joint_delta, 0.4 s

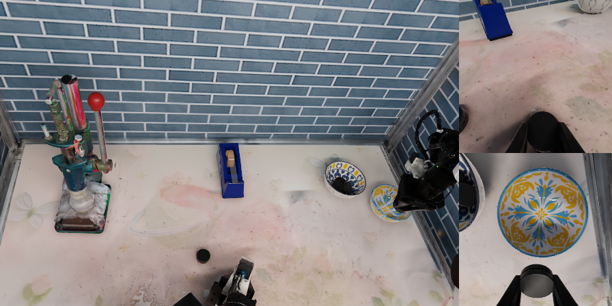R joints -17 130 124 -78 -3 1, 445 -437 113, 11 3 -99, -32 -95 -6, 33. L joints -51 119 34 60 -21 -9, 321 0 12, 81 -44 -40, -48 -88 -1, 33. Camera 3 194 888, 61 -19 -77, -12 -98 14

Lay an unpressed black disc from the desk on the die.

R541460438519502509487 L514416481437499504487
